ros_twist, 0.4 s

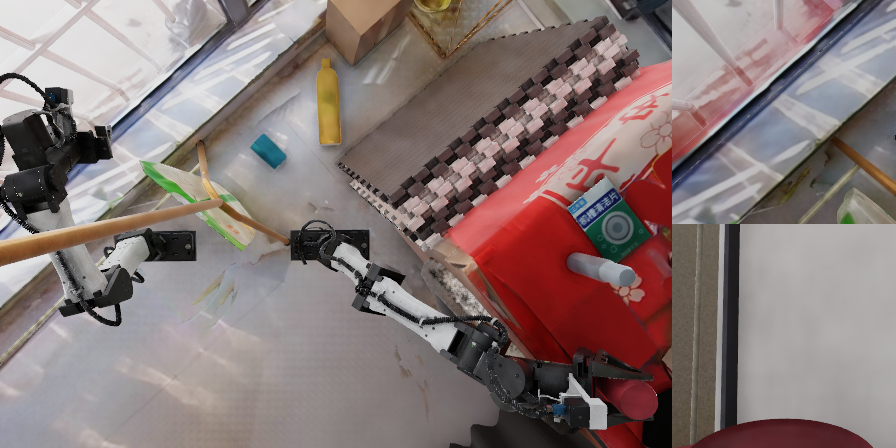R -137 -651 132, 1 -84 54, -100 -2 -1, 52. L 271 274 -267, 47 -1 -88, 0 -100 1, 93. Camera 158 -199 852, -7 -3 -100, 0 -100 3

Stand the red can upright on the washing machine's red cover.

right_twist: {linear: {x: 0.003, y: -0.010, z: -0.020}, angular: {x: 0.11, y: 0.01, z: -0.01}}
right_gripper: {position: 0.011}
left_twist: {linear: {x: 0.000, y: 0.000, z: 0.000}, angular: {x: 0.00, y: 0.00, z: 0.00}}
left_gripper: {position: 0.094}
